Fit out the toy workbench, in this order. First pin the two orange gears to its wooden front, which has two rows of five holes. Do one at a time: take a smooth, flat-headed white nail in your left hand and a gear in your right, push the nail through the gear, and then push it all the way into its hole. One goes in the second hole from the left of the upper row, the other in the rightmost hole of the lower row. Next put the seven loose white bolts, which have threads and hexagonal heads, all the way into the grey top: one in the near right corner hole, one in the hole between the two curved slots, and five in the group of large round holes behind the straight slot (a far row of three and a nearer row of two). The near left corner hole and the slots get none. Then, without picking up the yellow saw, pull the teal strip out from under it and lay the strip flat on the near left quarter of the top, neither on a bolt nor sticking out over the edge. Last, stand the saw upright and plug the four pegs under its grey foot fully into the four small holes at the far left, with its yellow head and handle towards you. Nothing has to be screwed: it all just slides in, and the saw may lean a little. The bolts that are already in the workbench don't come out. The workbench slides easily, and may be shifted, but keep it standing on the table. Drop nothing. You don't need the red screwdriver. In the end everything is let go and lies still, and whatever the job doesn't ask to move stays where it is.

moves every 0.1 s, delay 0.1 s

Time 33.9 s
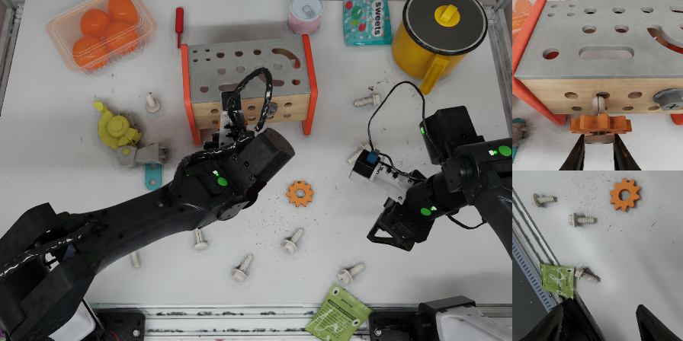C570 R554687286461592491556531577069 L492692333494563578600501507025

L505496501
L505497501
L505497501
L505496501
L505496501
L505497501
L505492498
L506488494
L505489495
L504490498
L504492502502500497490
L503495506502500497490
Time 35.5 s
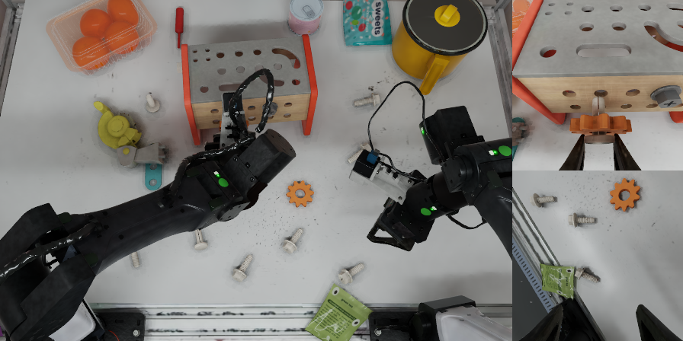C570 R554687286461592491556531577069 L493692333494563577600501506025

L503496503
L503496503
L502496502
L502496502
L503496502
L503496502
L502496502
L502496503
L502496503
L503496502
L503496502
L503492499
L503488495
L503489496
L503490499
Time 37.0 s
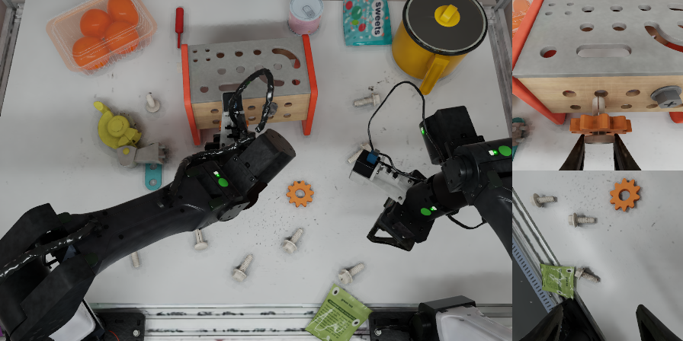C570 R554687286461592491556531577069 L492693332494563577600502506025

L503492503502500498490
L503494505502500497490
L504494505502500497490
L505494504502500497490
L504495503
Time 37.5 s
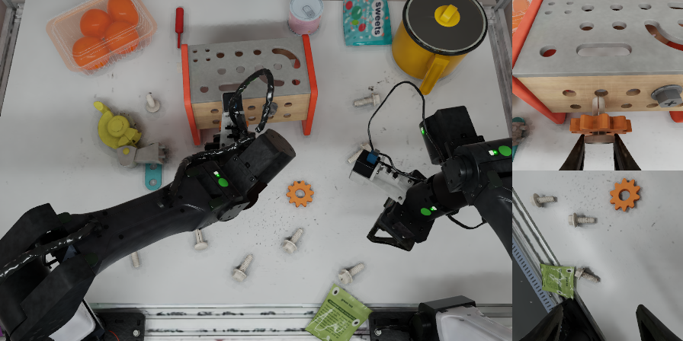C570 R554687286461592491556531577069 L493693333494563577600501506025

L503495503
L503495503
L503495503
L503496503
L503496503
L503496502
L502496502
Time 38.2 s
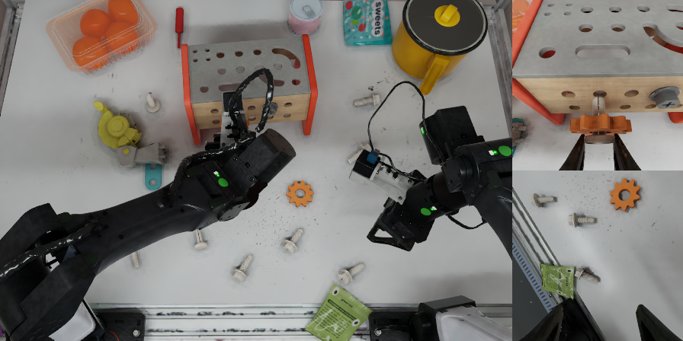C570 R554687286461592491556531577069 L493692333495563578600501506025

L502496502
L502496502
L502496502
L502496502
L502496502
L502496502
L502497502
L501498501
hold
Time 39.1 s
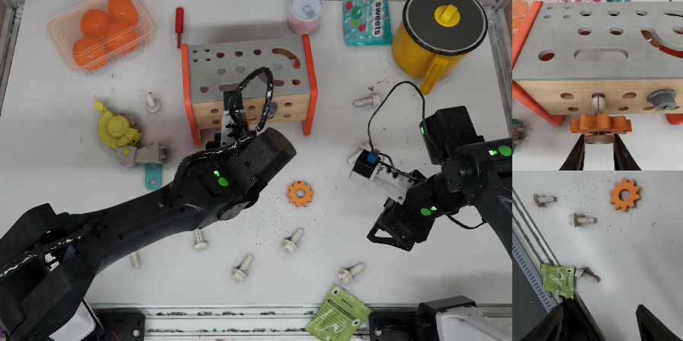C570 R554687286461592491556531577069 L494692333495562578600500506025

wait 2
L500500501
L500501502500501501490
L500502503
L500503503
L500504503500502503490
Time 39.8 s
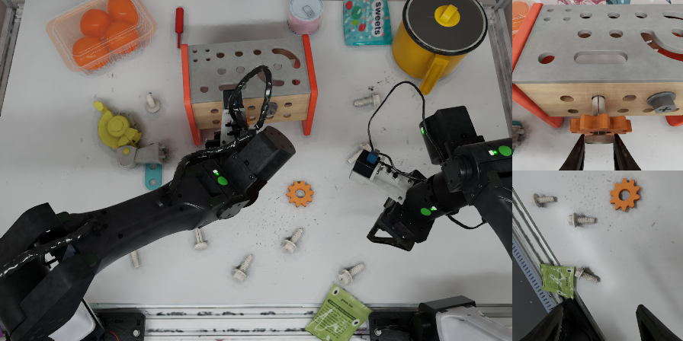C570 R554687286461592491556531577069 L493691334496562578600500506025

L500506502499503505490
L500507502499500501490
L500508501500496496490
L500508502499499499490
